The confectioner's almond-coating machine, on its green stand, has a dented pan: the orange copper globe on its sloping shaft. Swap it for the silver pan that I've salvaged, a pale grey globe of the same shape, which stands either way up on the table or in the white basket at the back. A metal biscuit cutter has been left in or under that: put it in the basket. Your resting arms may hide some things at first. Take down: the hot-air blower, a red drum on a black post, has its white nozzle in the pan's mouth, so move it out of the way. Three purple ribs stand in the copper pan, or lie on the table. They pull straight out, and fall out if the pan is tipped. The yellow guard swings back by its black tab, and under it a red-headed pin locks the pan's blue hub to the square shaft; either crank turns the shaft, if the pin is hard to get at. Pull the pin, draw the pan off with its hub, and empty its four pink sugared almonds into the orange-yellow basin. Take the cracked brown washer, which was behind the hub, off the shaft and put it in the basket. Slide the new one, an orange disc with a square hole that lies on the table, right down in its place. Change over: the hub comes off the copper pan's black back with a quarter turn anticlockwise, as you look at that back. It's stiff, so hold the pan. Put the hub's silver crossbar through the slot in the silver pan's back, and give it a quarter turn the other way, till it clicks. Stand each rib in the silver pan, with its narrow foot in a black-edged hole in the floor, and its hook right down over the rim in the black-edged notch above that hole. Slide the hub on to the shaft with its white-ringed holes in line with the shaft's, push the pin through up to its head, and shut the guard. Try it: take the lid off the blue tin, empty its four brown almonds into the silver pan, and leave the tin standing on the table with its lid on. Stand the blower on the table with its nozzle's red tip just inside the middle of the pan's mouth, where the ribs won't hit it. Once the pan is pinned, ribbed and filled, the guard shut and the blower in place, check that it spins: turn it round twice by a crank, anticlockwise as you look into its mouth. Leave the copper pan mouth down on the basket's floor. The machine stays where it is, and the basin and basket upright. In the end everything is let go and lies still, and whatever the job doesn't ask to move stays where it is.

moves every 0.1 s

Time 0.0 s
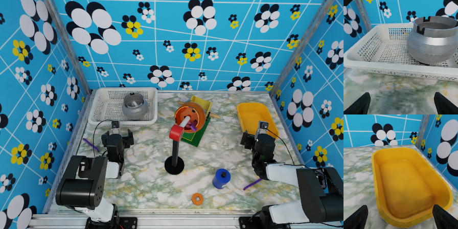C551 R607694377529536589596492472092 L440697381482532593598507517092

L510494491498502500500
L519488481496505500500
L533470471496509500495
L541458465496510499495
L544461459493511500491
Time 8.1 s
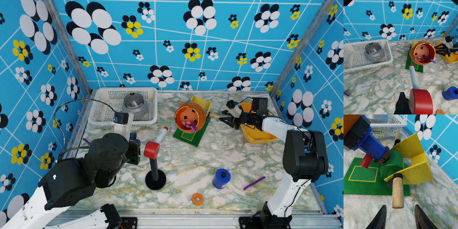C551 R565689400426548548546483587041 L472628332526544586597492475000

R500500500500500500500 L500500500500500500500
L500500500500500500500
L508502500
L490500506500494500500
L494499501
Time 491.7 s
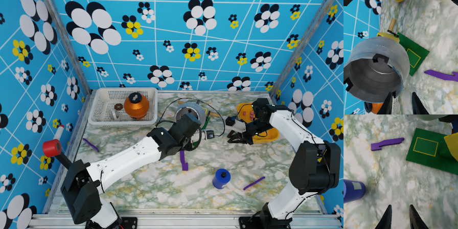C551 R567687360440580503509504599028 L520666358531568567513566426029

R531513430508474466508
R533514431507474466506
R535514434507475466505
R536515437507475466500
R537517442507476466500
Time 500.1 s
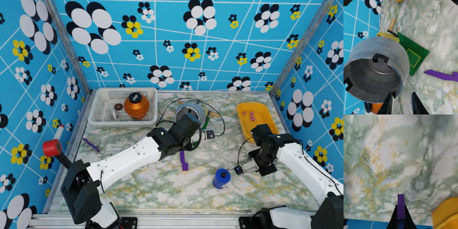C551 R593697333511599506471497596008 L520666358531568567513566426029

R490496536501509501493
R488500544501512500493
R490500538502511500493
R487505536503511498493
R484511534503511496493
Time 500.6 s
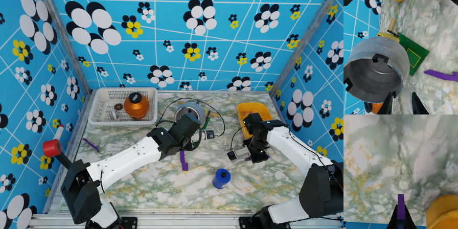C551 R590699346512599503482500598008 L520666358531568567513566426029

R479516538502513495493
R485512530503511496493
R490517522503510497493
R493524514502508496493
R494529510501506497493
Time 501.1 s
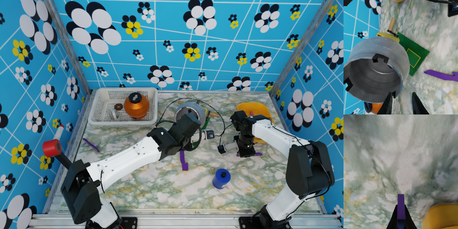C551 R585707354517598500492502600008 L520666358531568567513566426029

R495532507501503498493
R498525504502502499493
R498520504503501499493
R497512505
R497508504
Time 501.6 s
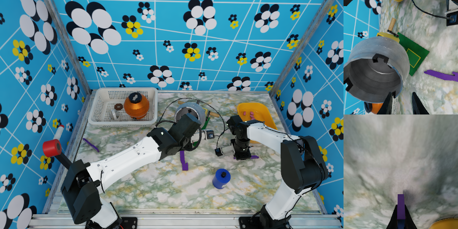C551 R584715355518598500494501600008 L520666358531568567513566426029

R498505503501501500529
R498504501500501500529
R498504499500501499521
R499504499
R499504499
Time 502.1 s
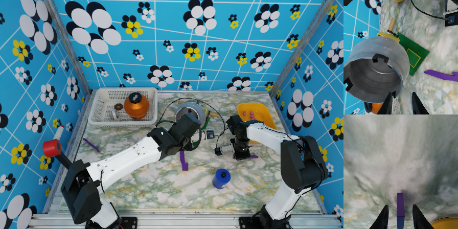C551 R584715356518598502495499600035 L520666358531568567513566426029

R499504499
R497489500
R496474501500500500500
R495462501
R494454500
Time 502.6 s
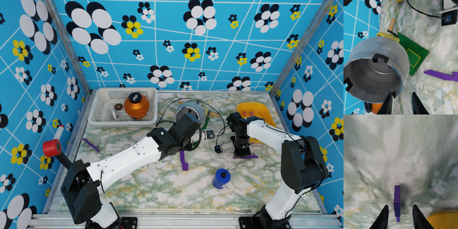C551 R583710357519598502495499600035 L520666358531568567513566426029

R496464496
R498477493
R500488493
R499492495
R498495498
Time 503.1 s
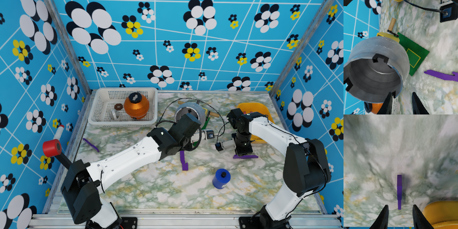C551 R583704356519598501494500600035 L520666358531568567513566426029

R498498499500500501500
R498501499
R498501499500500502500
R498501499
hold
R498500499
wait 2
R498500499
R498500499
R498499500
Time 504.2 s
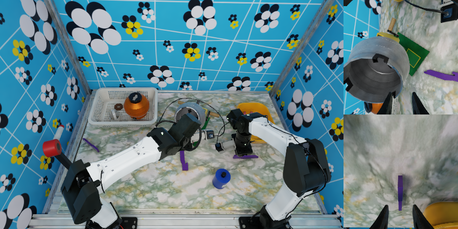C551 R583705355519598500495501600035 L520666358531568567513566426029

R498499500
R498499500
R498499500
R498499500
hold
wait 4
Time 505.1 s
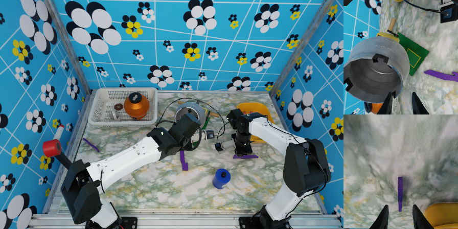C551 R582705355518598500495501600035 L520666358531568567513566426029

hold
R495488512504502508500
R489477524508504516500
R485475534511506523500
R483476539512506525500
R481483538511505526500
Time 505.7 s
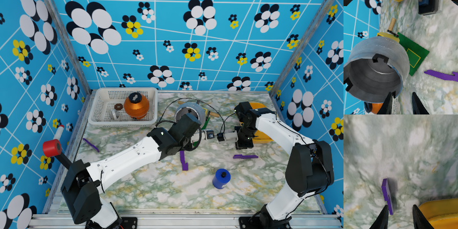C551 R580699363498600508503492600035 L520666358531568567513566426029

R479487538510505527500
R478489541511505528500
R478491543511505528500
R478493544510505528500 L513500488497502495500
R478492545510505529500 L527501476495504489500
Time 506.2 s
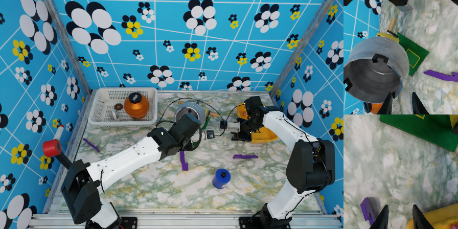C551 R575696374469593519515485598035 L522666357533568566514565426029

R478493544510506529500 L548515475489508483507
R479495542509506529500 L563529478484511478507
R479494543510506529505 L571536494482511475509
R480494544509506530505 L575537503481511473506
R481493544509505530500 L577533508482512471509
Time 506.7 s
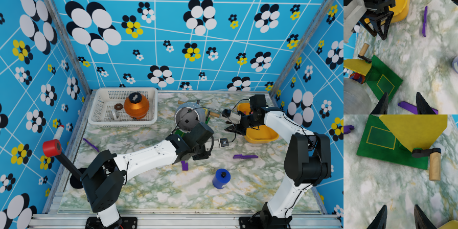C551 R570694388444576532529482594039 L544683351554571545515544412042

R482492544509505531500 L577528512482512468506
R483490544510505531500 L578523515482513466506
R483489544510504531500 L579518515482514463500
R487490533508503523500 L574515506481516463500
R492491522506501515500 L567514497479517464500
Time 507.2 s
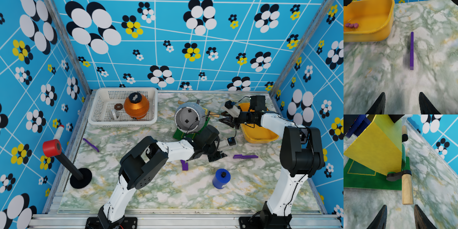C551 R566693401426553543541485590039 L569705356579558518513512402049

R495493512504500508500 L546499494486513472500
R498496509503499505500 L529483495493509480500
R499500507502499504500 L515471499499505486500
R500501506501499503500 L512470502502503489500
R500503506 L505481501501502494500
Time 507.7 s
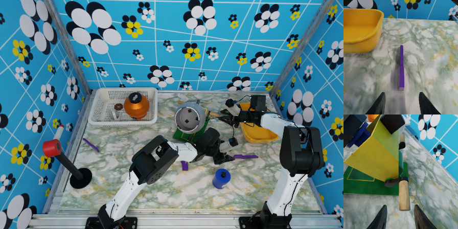C551 R565691402424549543542485590039 L577708354589546506507499400049

R501505506502500501500 L501488499501502497500
R501505506 L501489500501502497500
R501505506 L501489500501502498500
R501506505 L501489500501502498500
R501506505 L501490501
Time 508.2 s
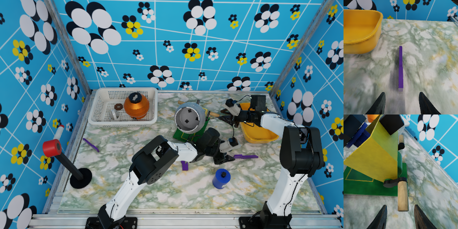C551 R565690402424548544542483589039 L577708353589546505506499400049

R501506504 L501490501
R501506504 L501489501
R501506503 L501489501
R501506503 L501490501
R501505503 L501490501
R501506503 L500490501
R501506503 L501490501
R501506503 L501490501
R501506503 L501490501
R501506503 L500490501
R500505502 L501490501
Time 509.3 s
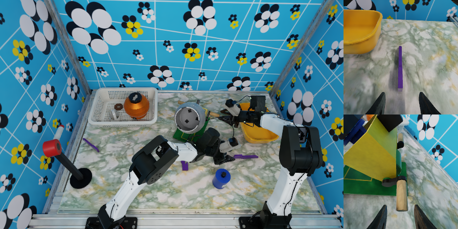C551 R565692403424548544542484589039 L577708353589546504505499400049

L501490502
R499498501 L500490502
R499498500 L501490502
L501490502
L501490502
L501490502
L500490502
L501490502
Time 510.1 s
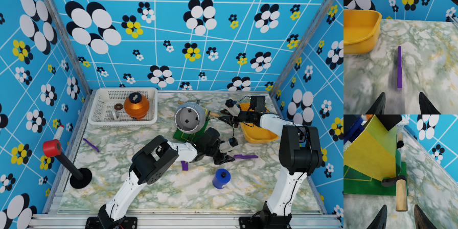C551 R565692403424547544542484589039 L577708353589546504505498400049

L501490502
L501490502
L501490502
L501490502
L501490502
L501490502
L501490502
L501491502
L501491502
L501493501
L501495500
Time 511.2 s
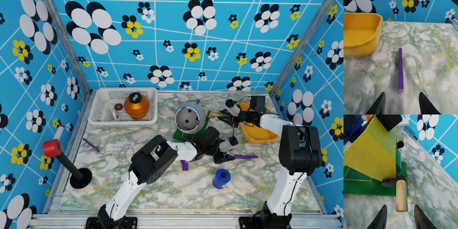C551 R565692403424547544542484589039 L577706353589545504505499400049

L501497500
L501497500
R500496502 L507495503502499497500
R500493503 L514493505504498495500
R500493503 L517499505503498495500
R500493503 L517510504502498497500
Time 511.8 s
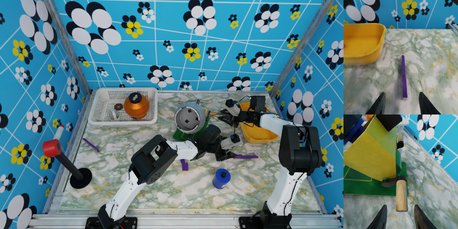C551 R565692403424547544542484589039 L580701356592540506505503400049

R500494503 L515525503
R500494503 L513539500498497502500
R500495503 L509540497497497503500
R500497502 L506533497498498503500
R495500505 L501531496497498504500
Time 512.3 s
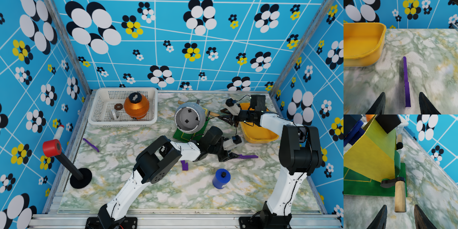C551 R565691404424547544542484589039 L583705356592539506506503400049

R490502508501499501500 L497534495496499506500
R487505511 L497534495496499506500
R485509512 L497534495496499506500
R484509512 L497534495496499505500
R485507513 L497534495496499505500
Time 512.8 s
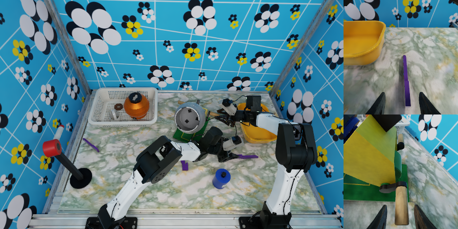C551 R561694406422546543541486590039 L583707356591540506505502400049

R491504512 L497529496497499505460
R496501511 L498521496498499504460
R499500509 L498518496498499503470
R500500508 L498518496498499503490
R500501507 L498518496498499503493
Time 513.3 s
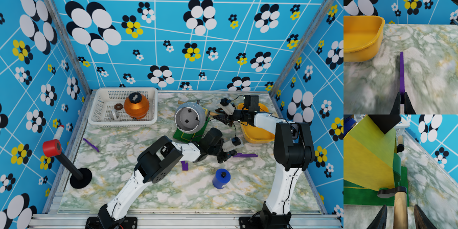C551 R559694407422545543541485590039 L582709356591541506505501400007

R500501507 L498518496498499503494
R500502507 L498518496498499503494
R501504505 L500503497499498502494
R502507503500502498500 L502488499500498501494
R503509502 L503476500500498500494
R503509501 L493466499497497501494
R502509501 L482455498493496502494
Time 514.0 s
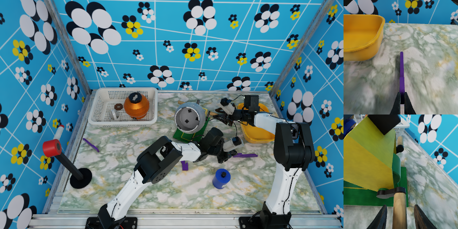C551 R559694407422545543541485590039 L582708356590543506506501400007

R502510501 L479453498493496501494
R502510501 L475451494491493500494
R502510501 L471456492489490501494
R502510501 L468463490487489502494
R502510501499502498469 L466463489485488502494
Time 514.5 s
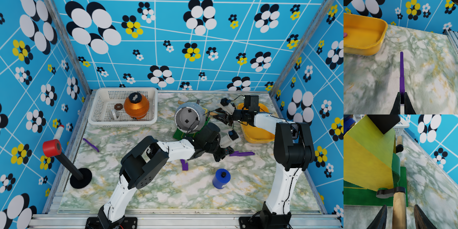C551 R560694407422545544541484590032 L573694351588547507515487402007

R502509501499501499469 L464463489484487501494
R502508500499501499484 L468468491485488501494
R502507501499501499491 L467468492485486501494
R501507501499501499491 L465468492483485501494
R501507501499501499491 L468474493485487501494
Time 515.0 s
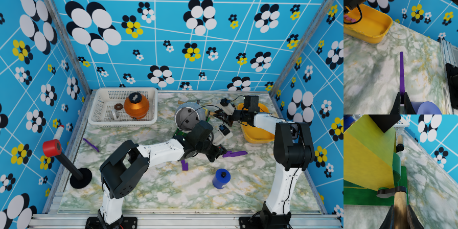C551 R559695407422545543541485590019 L561684346585551510529470409007

R501507501 L467469496485486500494
R501507501 L466468497484485500494
R501507501 L470474497486487500494
R501507502505501496490 L471469498487486499494
R500506503511501493490 L472466500486486498494
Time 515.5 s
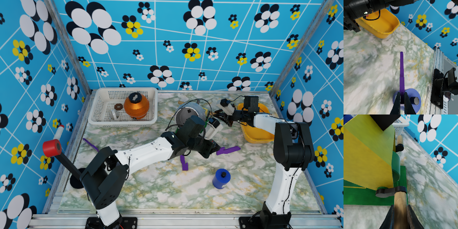C551 R560696408423545545541482589019 L551673344584553514542455421007

R500505503513501493490 L473468500487487498494
R501508503515501491490 L470464501486485498494
R501511504517501490490 L467461500485483498494
R501508504514501492490 L474465500488486498494
R501507503515501491490 L472461501488485497494
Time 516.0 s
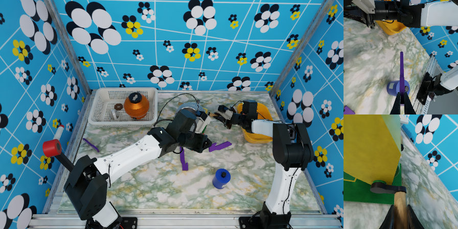C551 R560699408426542553539463584019 L541664344581556518554442439007

R501507504517501490490 L470460501487484497494
R501505504515501491490 L474467501489486498494
R501502504517501490490 L471463500488484497494
R501501505520501489490 L469461499487483497494
R501499505517501490490 L473468500489486498494
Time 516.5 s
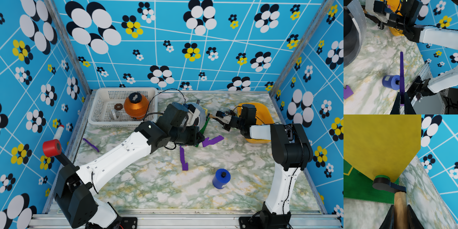C551 R560701408429539559536448577019 L533655345578558522561434457007

R501498505513501493490 L470464500489484497494
R501497505508501495490 L467464498487483498494
R501497505507501496490 L472471498489486498494
R501497505505501496490 L469468498488484498494
R501497505505501496490 L466468496486483498494
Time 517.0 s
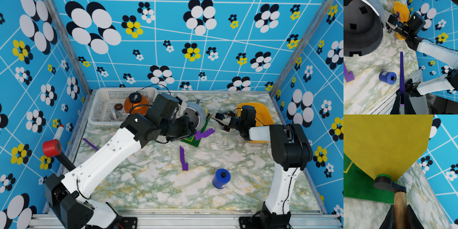C551 R560702408430537561534442574019 L523644346575561528566427481007

R501497505505501496514 L462466498484480498494
R501497505505501496510 L460465499483478498494
R500497505505501497506 L460469499482478499494
R499496503504500498500 L460473499481478500494
R498496502503499498500 L462481503480477500494
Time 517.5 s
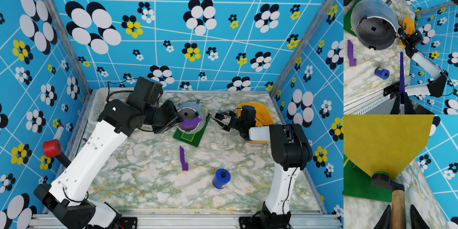C551 R561702409432538563534439572029 L510629348569563535563424511007

R498496502503499499500 L464490507478477501494
R498496502503499499500 L471502512479480502494
R498496502 L477508515482483502494
R498495502 L485510509487488502494
R498495502503499499500 L492511507492493502494
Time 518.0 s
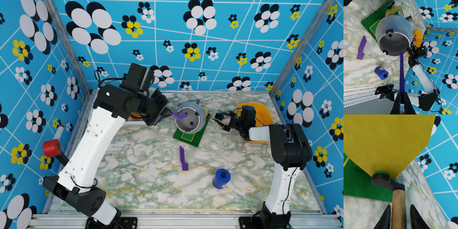C551 R561702409432538563534439572028 L502629355561571535559430540007

R498495502503499499500 L497509505496496501494
R498495502503499499500 L499507507499497500494
R498495502503499499500 L499508508
R498495502503499499500 L500508509
R498495502 L501505509
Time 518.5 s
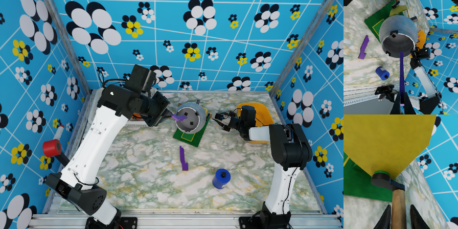C551 R560702409432538563533439572028 L503633356560573534559431543007

R498495502 L500504509
R498496501 L499503508
R499496501 L499502506
R499496501 L498501505
R500497501 L498501504
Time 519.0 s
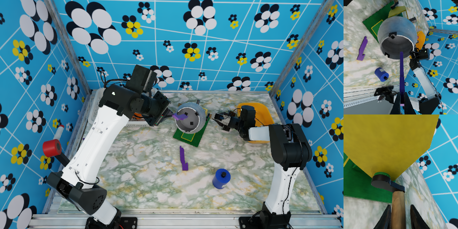C551 R560702409432537563532438571028 L503633357560572535558431542007

R502497501 L498503502499499501494
R503497501 L498506500497500501494
R503498501 L498506499497500501494
R503498501 L498504499
R503498501 L497502498
R502498501 L497502498
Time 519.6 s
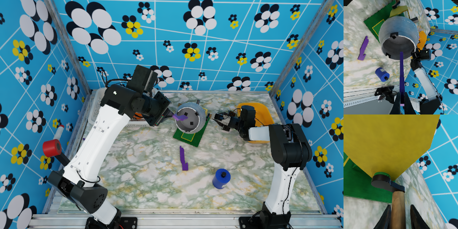C551 R560702409432537563532437571028 L503635357559573534559432544007

R502498501 L497501498
R502498501 L497501499
R502498501 L497501499
R502498501 L497501499
R501498500 L498501498
R501498500 L498501498
R500498500 L498501499
R501498500 L498501499
R501498500 L498501499
R500498500 L499501498
R500498500 L499500498
R500498500
R500498500
R500498500
R500498500
R500498500
R500498500
hold
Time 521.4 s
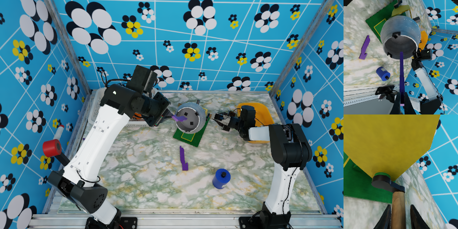C551 R560702409432537563532437571028 L503635357559574533559433545007

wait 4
L492499502501494495494
L484500504501488489494
L484504507501486488494
L491500510502488488494
L505501516504493491494
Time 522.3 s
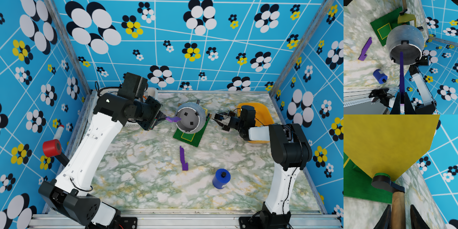C551 R560702409432537563532437571028 L497639358560570538548430553007

L512509521503497494494
L513514522502498496494
L514516523502499497494
L514518523
L513518523
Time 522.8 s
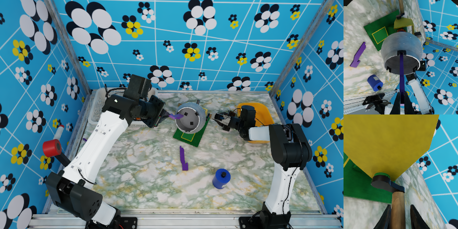C551 R560702409432537563532437571028 L500645366561568540545428553007

L510512517
L508510514
L507509513
L506510513
L506512513
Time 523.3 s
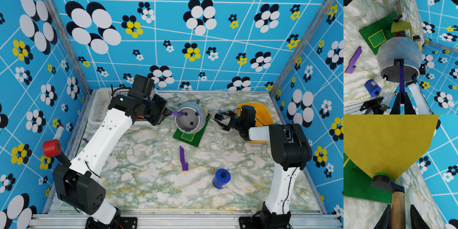C551 R560702409432537563532437571028 L502648371562567541545427552007

L504511510
L503509509
L503508509
L503508510
L503508508
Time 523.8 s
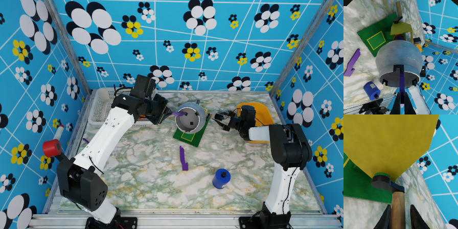C551 R560702409432537563532437571028 L503651374562567541545427552007

L502506506
L501503504
L501503503
L501505501500500499494
L502507499498501499494
L501507499
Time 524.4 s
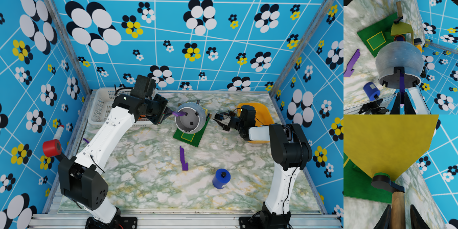C551 R560702409432537563532437571028 L503651374562567540544427553007

L501506499
L501506499
L501506499
L501506500
L501506500
L501506500
L501506500
L501506500
L501506500
L500506500
L500506500
L501506500
L500506500
L500506500
L500506500
L500506500
L500505500
